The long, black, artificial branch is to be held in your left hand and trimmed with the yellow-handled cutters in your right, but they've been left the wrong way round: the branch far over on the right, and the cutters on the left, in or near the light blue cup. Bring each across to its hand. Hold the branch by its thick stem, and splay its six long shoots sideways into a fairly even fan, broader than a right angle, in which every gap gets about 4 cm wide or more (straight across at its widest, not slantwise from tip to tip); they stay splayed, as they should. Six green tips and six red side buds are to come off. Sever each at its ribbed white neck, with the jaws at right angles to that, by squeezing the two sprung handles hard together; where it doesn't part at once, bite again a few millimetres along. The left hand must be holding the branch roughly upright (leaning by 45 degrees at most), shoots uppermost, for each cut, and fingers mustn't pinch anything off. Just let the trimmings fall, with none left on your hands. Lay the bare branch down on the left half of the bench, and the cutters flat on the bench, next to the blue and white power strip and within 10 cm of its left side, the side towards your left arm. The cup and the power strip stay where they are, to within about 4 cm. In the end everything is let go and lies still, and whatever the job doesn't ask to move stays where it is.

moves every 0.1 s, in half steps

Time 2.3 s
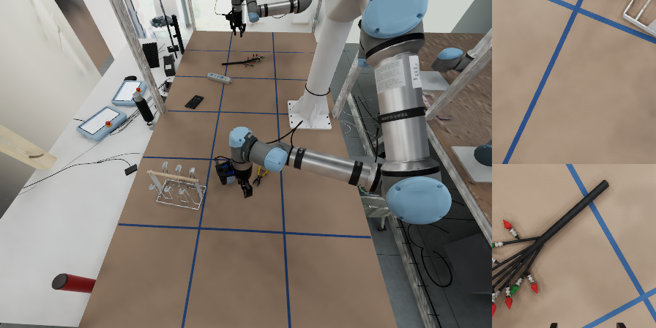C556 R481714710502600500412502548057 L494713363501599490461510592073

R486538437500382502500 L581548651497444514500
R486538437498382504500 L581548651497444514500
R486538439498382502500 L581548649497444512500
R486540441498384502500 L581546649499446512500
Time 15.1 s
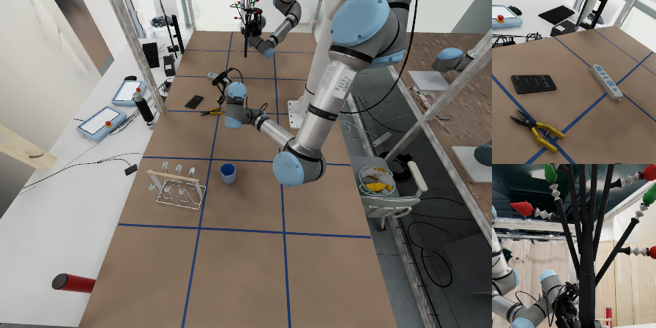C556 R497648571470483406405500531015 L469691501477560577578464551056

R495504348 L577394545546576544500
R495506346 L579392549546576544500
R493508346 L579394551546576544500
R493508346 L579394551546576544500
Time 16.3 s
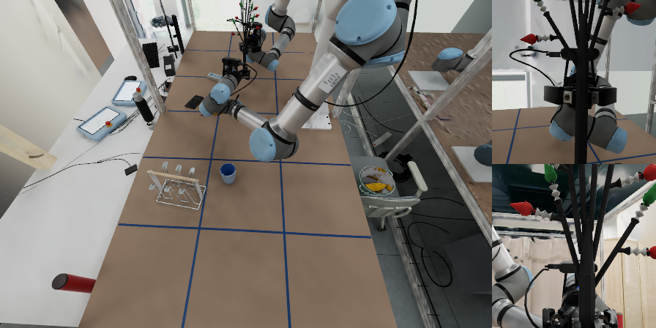C556 R495649528470483406405500531015 L492661515529518594596499470056

R501504490 L502496502
R501504494
R502504498
hold
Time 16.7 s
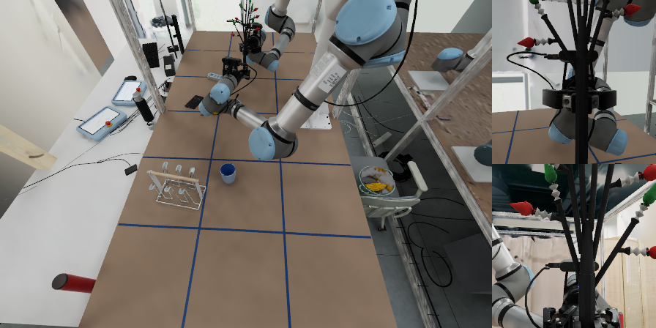C556 R495649527470483406405500530015 L492660515530517594595500470056

hold
hold
hold
L503500508500500500485
L506500516500500500485
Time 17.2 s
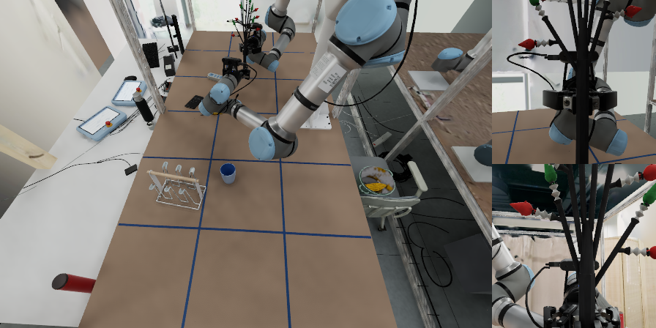C556 R495650527470483406405500530015 L492660516530517594595500470056

L511504533500500500485
L519506548
L524508562
L527508568
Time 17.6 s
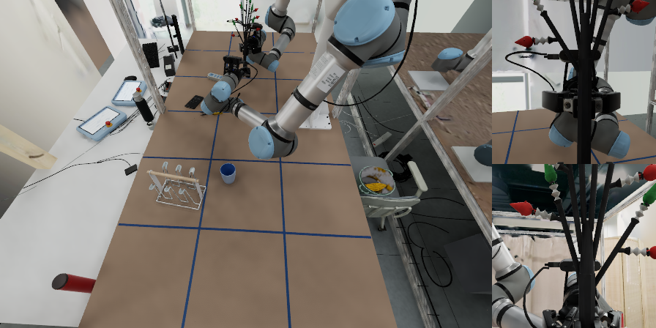C556 R495650527470483406405500530015 L493661520530518594595500470041

L524508562
L521506554
L516504539500500500460
L513504527500500500460
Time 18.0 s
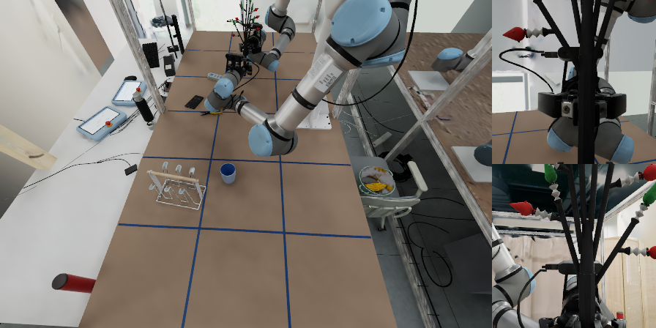C556 R496649527470483406405500530015 L495662527530518594595500470041

L510502517500500500460
L507502511
L507500507500500500473
L505500506500500500484
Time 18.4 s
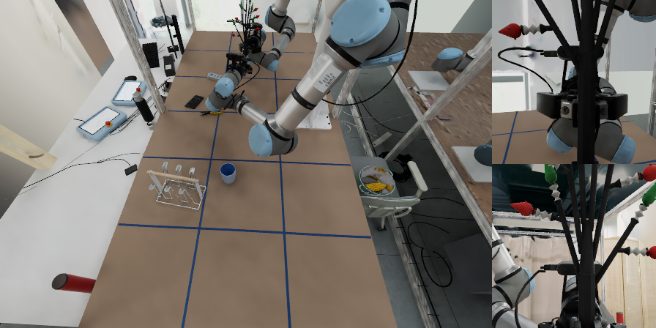C556 R495649527470483406405500530015 L496662528529518594595500470015

L505500506500502500484
L505500506502502500484
L504500504
L504500504
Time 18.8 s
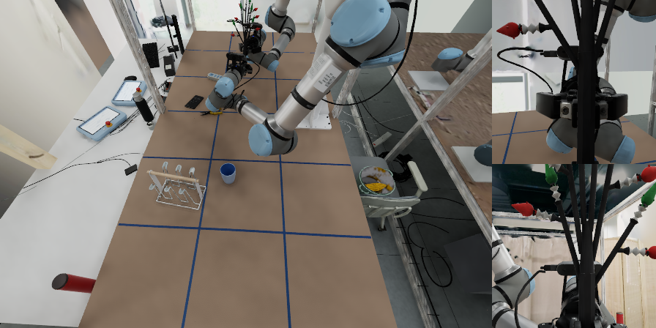C556 R495649527470483406405500530015 L496662528530518594595500470015

L504500504
L504500504
L504500504
R502498502500500500532 L504500504
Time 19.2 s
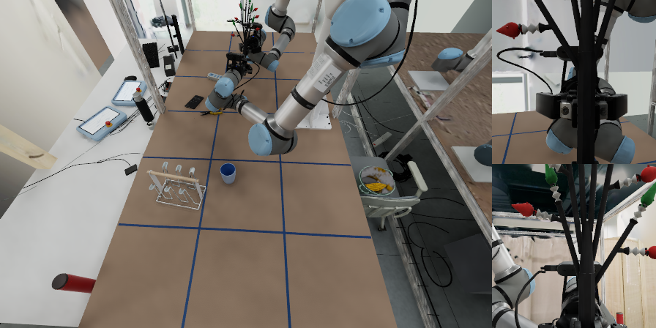C556 R495649527470483406405500530015 L496662528530517594595500470015

R502494504500500500532 L504500504
R503494506500500500532 L504500504
R503496506500500500532 L504502502
R506500516500500500525 L504502502
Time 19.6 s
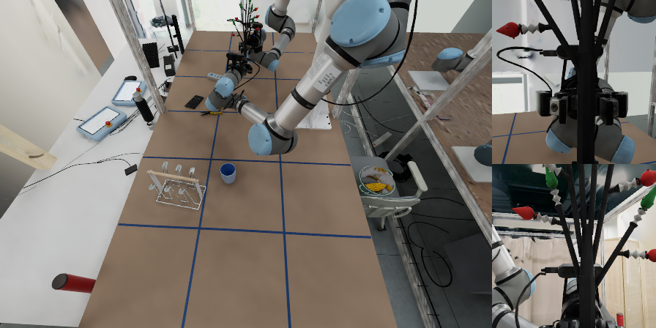C556 R496648528470483406405500530042 L496662528530517594595500470015

R506504522500500500508
R515510549500500500526
R523514572500500500526
R517534591504506496526
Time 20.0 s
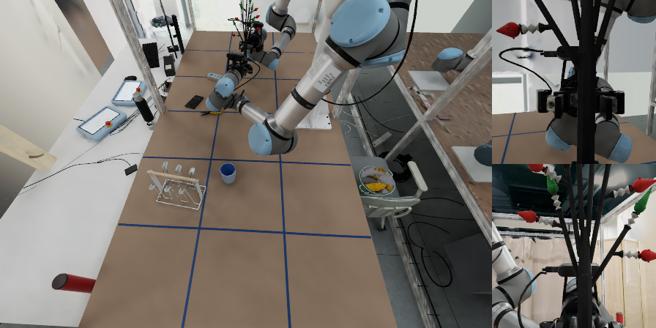C556 R497649533470483406405500530052 L496662529530517594595500469015

R510552600507510493526
R479586590515522485514
R453614577520532478500
R432638563525542471500
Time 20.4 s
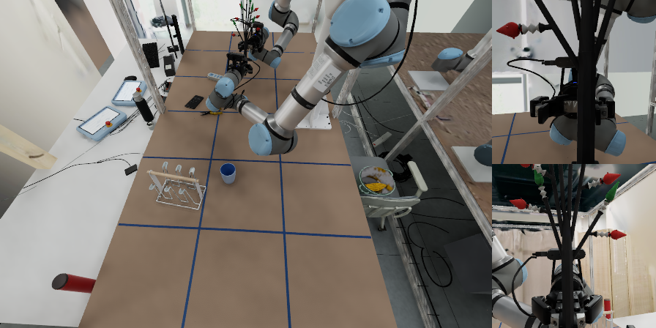C556 R495658544462489408408504538072 L496662529530517594595500469015

R419654554527546469500
R411662551529550467500
R406670549531550467500
R406672549531550467500
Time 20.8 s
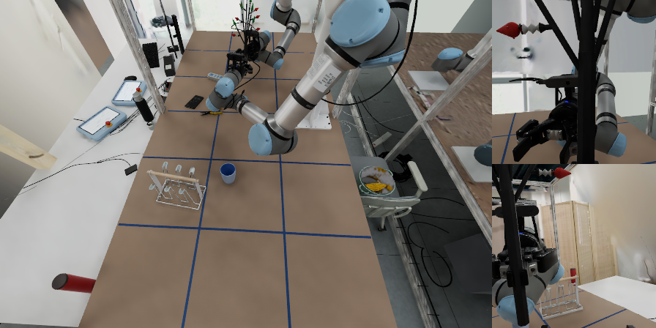C556 R485676550444506417418510556072 L496662529530517594595500469015

R406672549533550467500
R406672549533550467500
R407672551533552467500
R408670545531550467500
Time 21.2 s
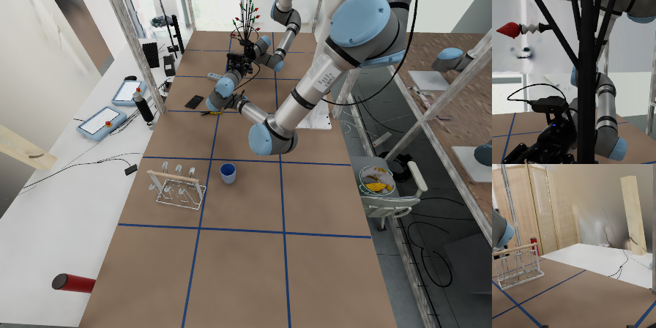C556 R473696556430525433433512574072 L496662529530517594595500469015

R409666539531550467500
R420656508527546471500
R430648481526542473500
R439638452524538476500
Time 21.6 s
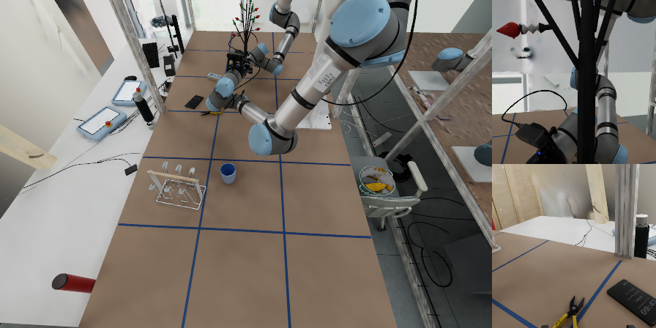C556 R462714557423541451451510586072 L496662529530517594595500469015

R445630431522534478500
R450626416520532478500
R451624410520532478500
R453622406520532478500
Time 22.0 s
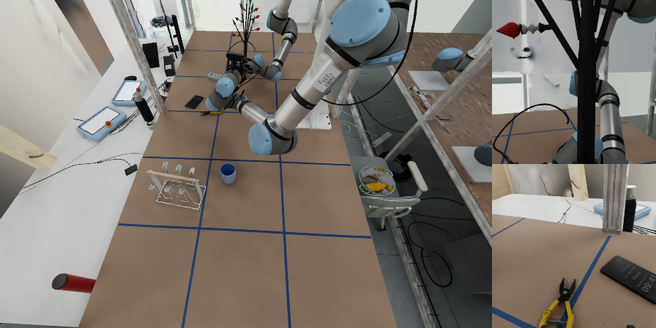C556 R455730548421552466464506593072 L496662529530517594595500469015

R454622404520532480500
R462606415516528482500
R469590427515524485500
R479564450511516489500
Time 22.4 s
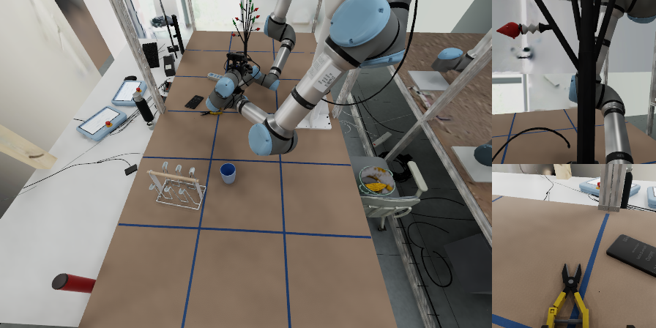C556 R450742538422559480476502597072 L496662529530517594595500469015

R489542469507510493500
R496526482504504496500
R501516492
R504510496
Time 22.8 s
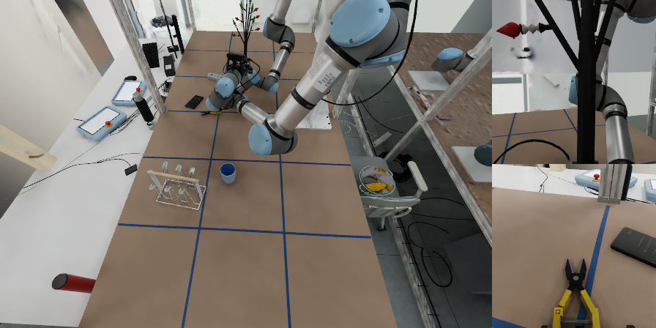C556 R448745535423561483479500598072 L496662529530517594595500469015

R504508498
R504506498
R504504498
hold
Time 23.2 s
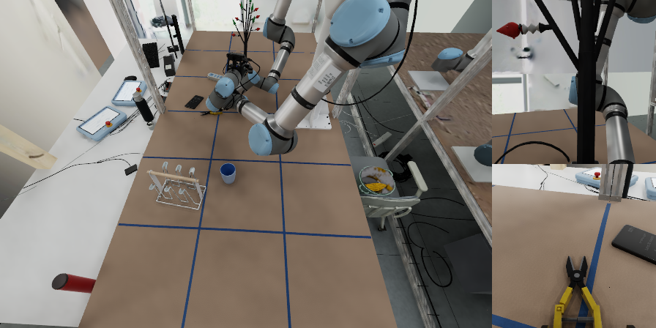C556 R449746535423562483479500598072 L496662529530517594595500469015

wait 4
R498498500
R496500498
R496500496
R494502497
R493502495
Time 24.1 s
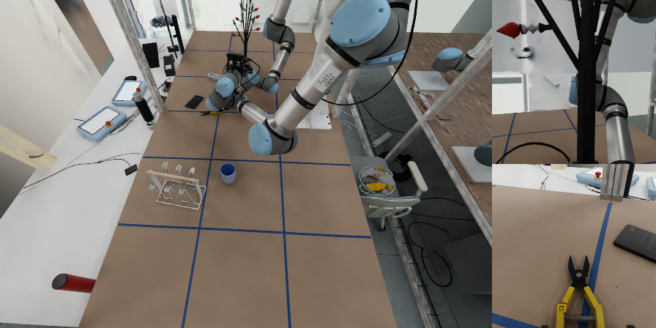C556 R449747534423562483479500598072 L496662529530517594595500469015

R494502497
R494502497
R494502497
R492504497
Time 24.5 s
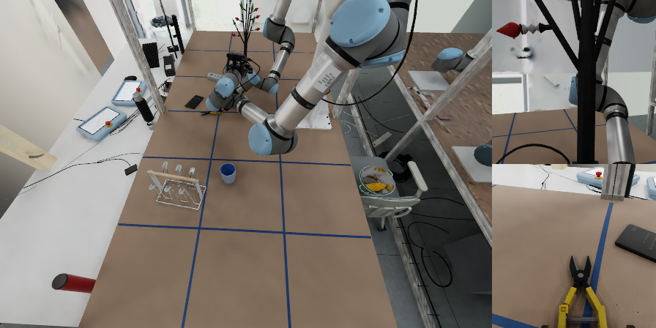C556 R449747534423562483479500598072 L496662529530517594595500469015

R492504497
R492504497
R492504497
R492504497
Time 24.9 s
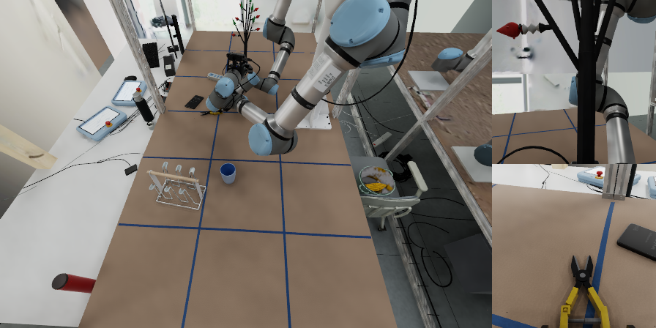C556 R448748533423562483478500598072 L496662529530517594595500469015

R492502499
R492504499
R492504499
R492504501
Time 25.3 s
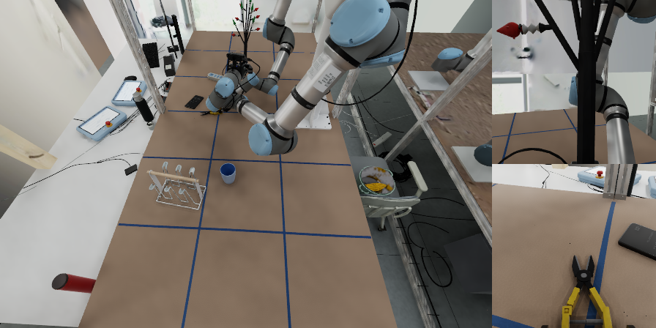C556 R448748533423562483479500598072 L496662529530517594595500469015

R492506501
R492506501
R492506501
R494506501
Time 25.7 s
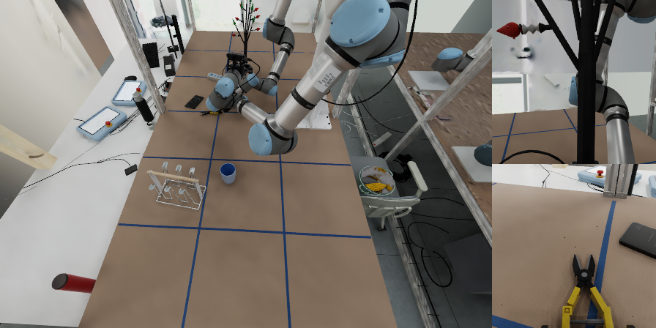C556 R447749532423562483479500598072 L496662529530517594595500469015

R494506501
R494506501
R494506501
R496506502
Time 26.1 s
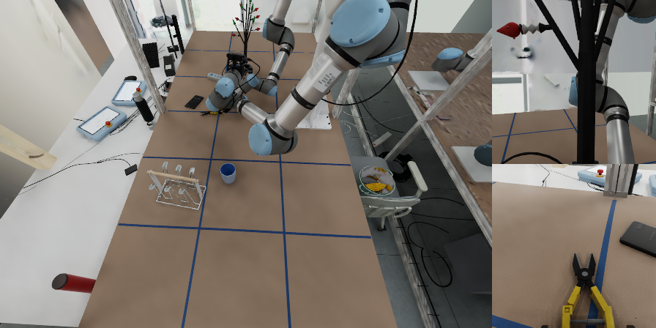C556 R447750532423562483479500598072 L496662529530517594595500469015

R496508502
R496506502
R496506502
R498508500
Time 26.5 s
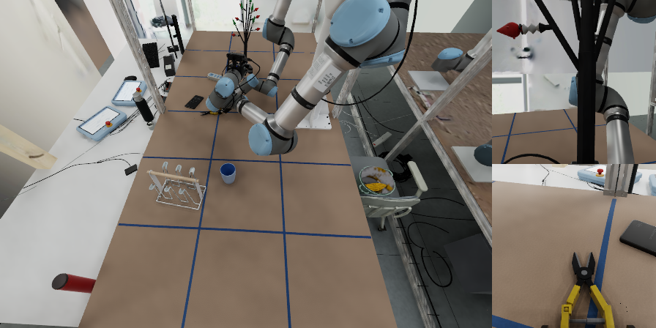C556 R447751532423562483479500598072 L496662529530517594595500469015

R498508500
R498508500
R498508500
R500508500
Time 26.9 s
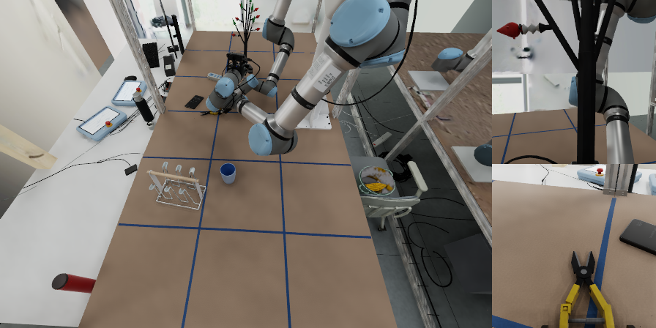C556 R447752532423562483479500598072 L496662529530517594595500469015

R500508500
R500508500
R500510500
R500510500
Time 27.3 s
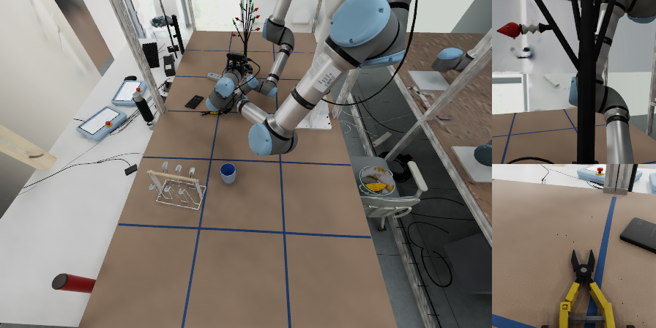C556 R447752533423562483479500598072 L496662529530517594595500469015

R500510500
R500508500
R500508500
R500508500
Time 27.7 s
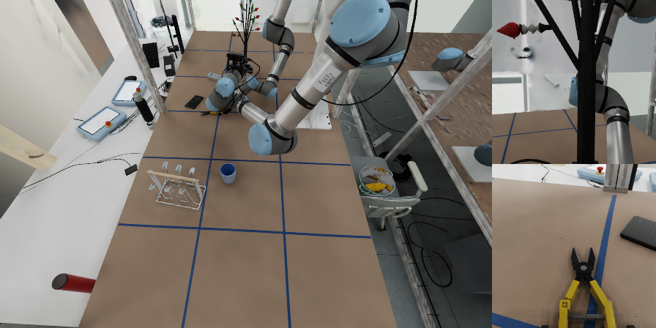C556 R447753533423562483479500598072 L496662529530517594595500469015

R500510500
R500510500
R500500500
hold
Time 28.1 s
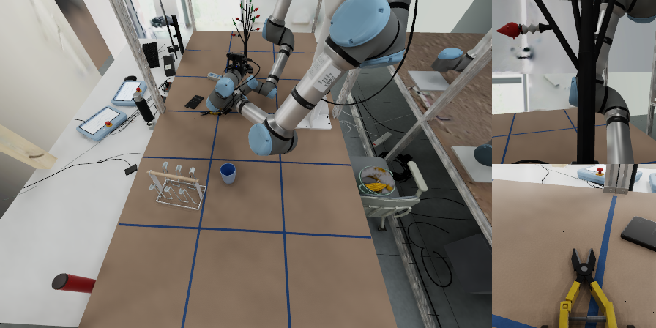C556 R446753532423561483479501598073 L496662529530517594595500469015

R502498502
R500496502
R500496502
hold
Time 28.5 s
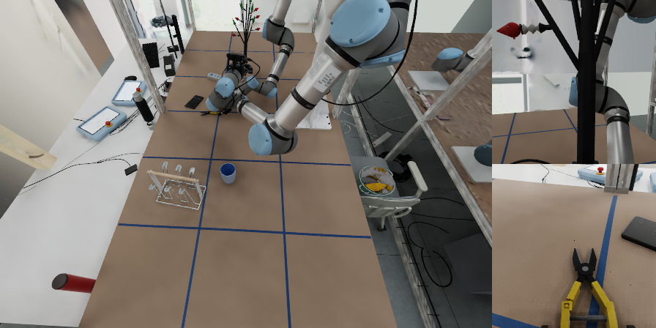C556 R447753532423562483479500598073 L496662529530517594595500469015

hold
hold
R498500504
R498500502
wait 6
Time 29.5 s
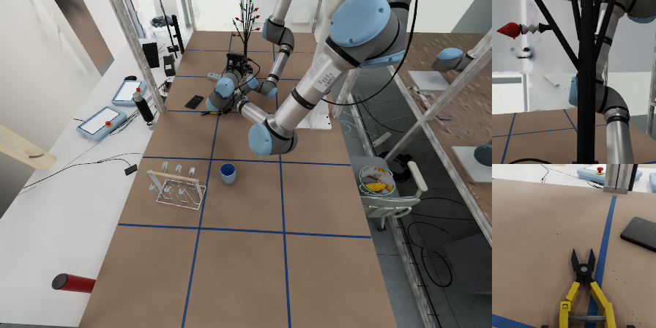C556 R446753532423562483479500598073 L496662529530517594595500469015

R500500500500500500475
R500498500500500500475
R500498500500500500475
R500496500
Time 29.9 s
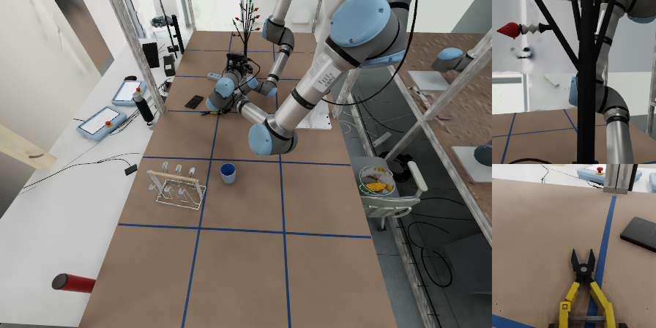C556 R446753532423562483479500598054 L496662529530517594595500469015

R500496500500500500488
R502494500
R502482504
R501468506
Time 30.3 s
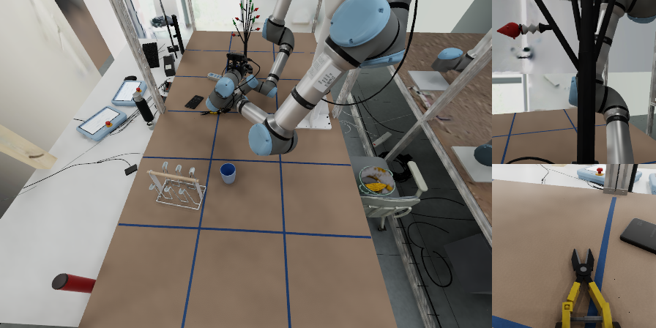C556 R446752532423562483479500598048 L496662529530517594595500469015

R510444525503496506500
R520424544505494510500
R539410575512488517500
R554400599516482523500
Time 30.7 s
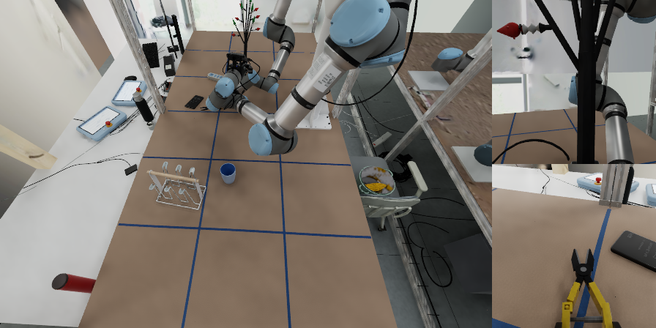C556 R448744537421559482476498597048 L496662529530517594595500469015

R566396616521478526500
R576396625523476528500
R581394629523474530500
R583392631523474532500
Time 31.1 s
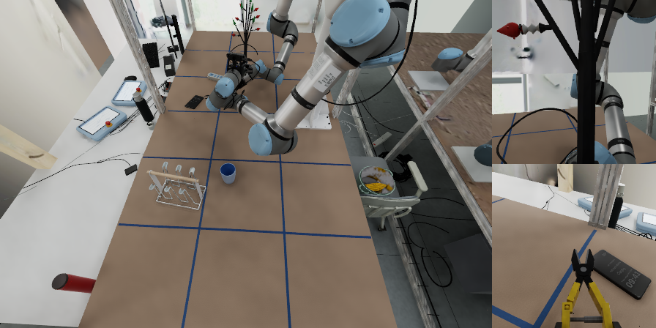C556 R456731552417552480468486594048 L496662529530517594595500469015

R586384616525472534500
R588376604525472534500
R592364577528472535500
R596354555528470537500
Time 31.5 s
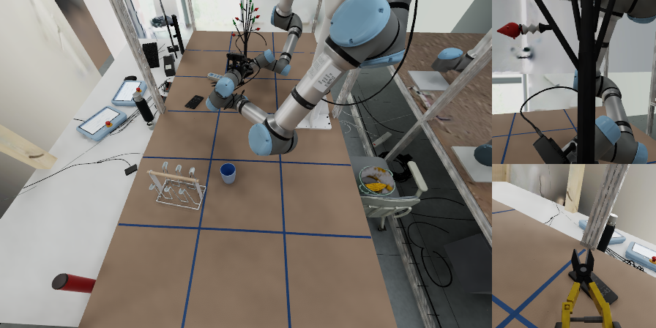C556 R466717565413542475461471587048 L496662529530517594595500469015

R598346539530470539500
R599340529530468539500
R601338524530468539500
R601336522530468539500
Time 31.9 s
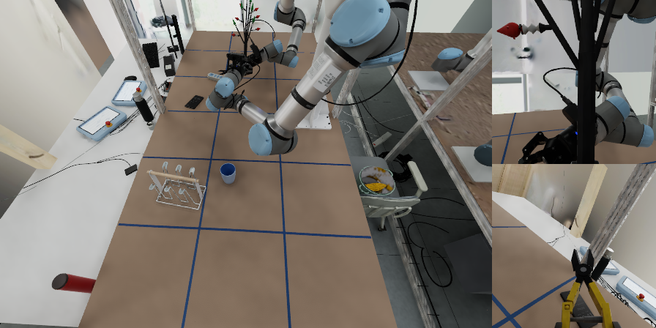C556 R478698569411531468456453577048 L496662529530517594595500469015

R601336522530468539500
R601336522530468539500
R600338520530468539500
R600338520530468539500
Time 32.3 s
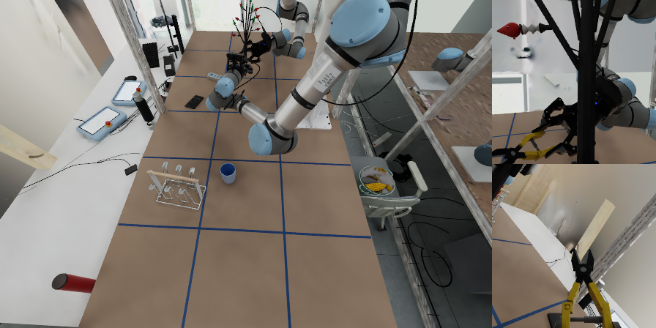C556 R490678572411521459455437564048 L496662529530517594595500469015

R600338520530468539500
R600338520530468539500
R600338520530468539500
R598338519528470539500
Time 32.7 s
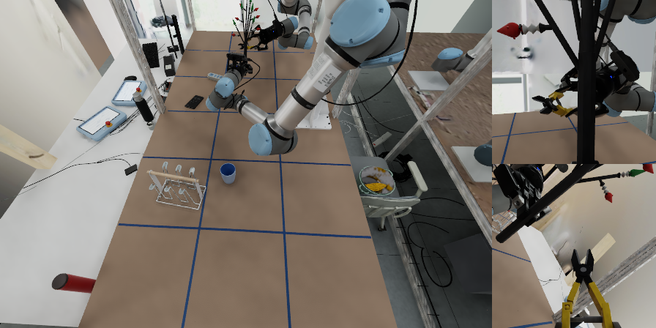C556 R502659574415513449459423549048 L496662529530517594595500469015

R582348500528470539500
R566356479528470537500
R548370455528472535500
R534378438526472536500
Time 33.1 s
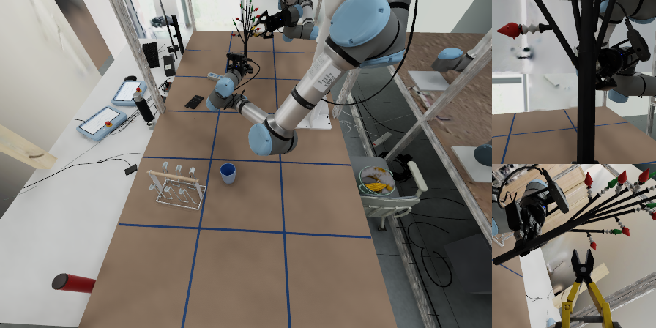C556 R510643573420507441466413536048 L496662529530517594595500469015

R522398436523476530500
R514414440519480526500
R508440457512486519500
R505462473507490511500
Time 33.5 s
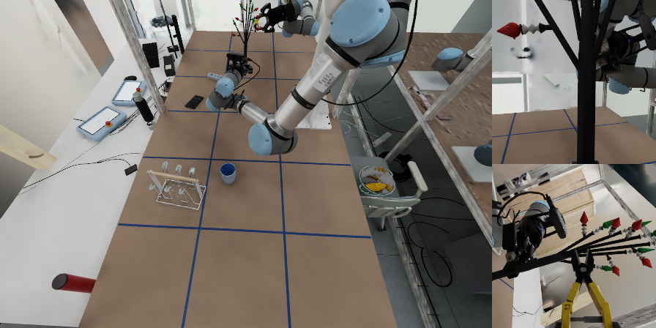C556 R512631565425503433475406525048 L496662529530517594595500469015

R503478486505494506500
R501488494
R502494498
R502496498
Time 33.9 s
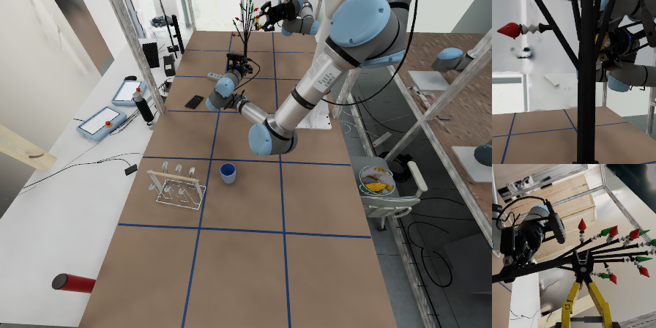C556 R513629564427502432476406523048 L496662529530517594595500469015

hold
hold
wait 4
R499496494
R499492488
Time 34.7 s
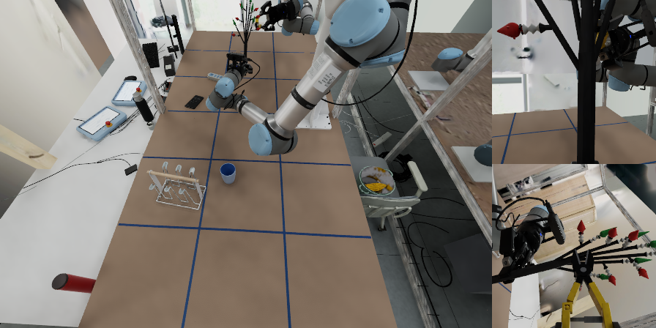C556 R513629564427502432476406523048 L496662529530517594595500469015

R497486474502500498500
R498484462
R495484452
R493484444
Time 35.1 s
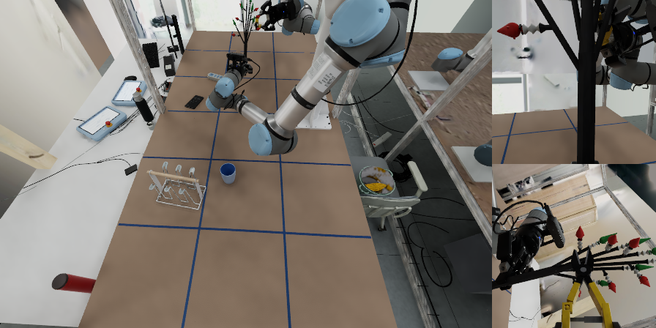C556 R513627560427503432475406522048 L496662529530517594595500469015

R491488447
R491492453
R497498466505502508495
R502502480508504517495
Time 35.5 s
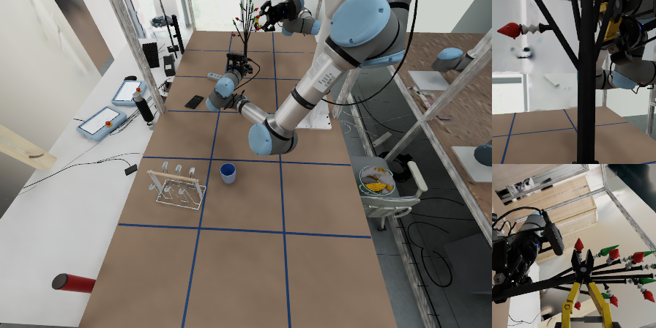C556 R512625554427503432476405522048 L496662529530517594595500469015

R513510485513506533495
R521514488517506547490
R525520488520508558500
R527524489520510564500
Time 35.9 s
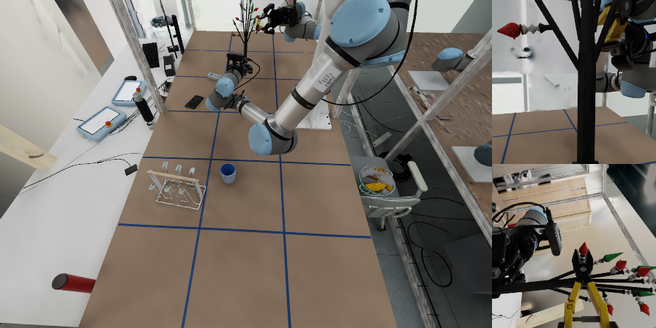C556 R514626552425494434493402516042 L496662529530517594595500469015

R527528489521510568500
R527530489521510568504
R525534490523512570505
R523536490523512570505
